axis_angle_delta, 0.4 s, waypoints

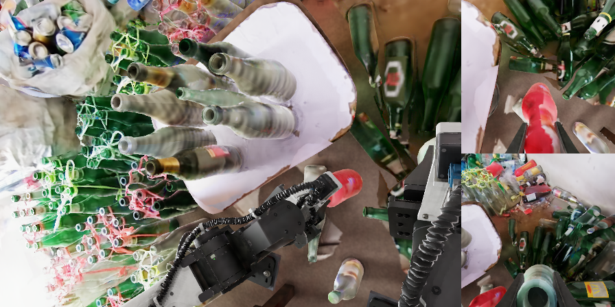R 331 -154 259, 75 12 -65, 16 -99 0, 30. L 207 22 64, 37 -27 -89, -58 -81 1, 28. Camera 346 -132 694, -13 49 -86, 16 -85 -50

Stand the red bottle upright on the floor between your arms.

right position: 0.0 0.0 0.0; gripper: 2.5
left position: 1.1 -1.1 -6.5; rotation: -0.38 -0.60 -0.70 2.2; gripper: 0.0
